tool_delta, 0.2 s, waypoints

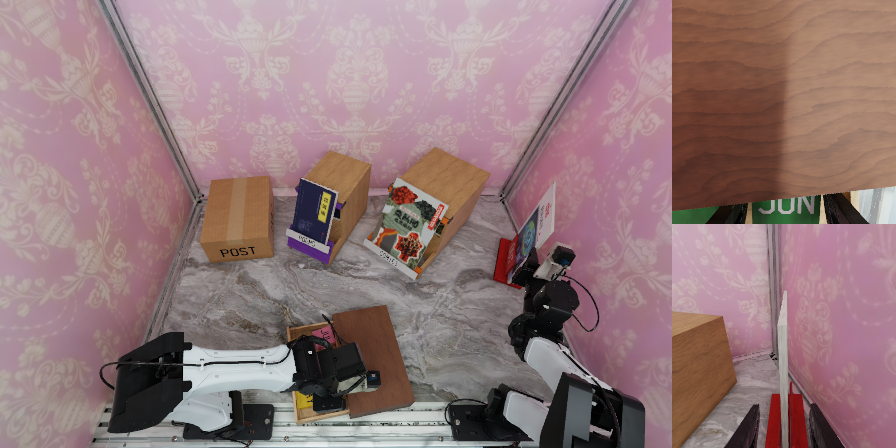R 506 666 449, 41 0 91, 91 2 -41, 32. L 2 845 180, 25 97 2, 6 0 -100, 53. Camera 885, 0 77 63, 100 0 0

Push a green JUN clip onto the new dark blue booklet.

R451501497499479499501 L503500507499502501501
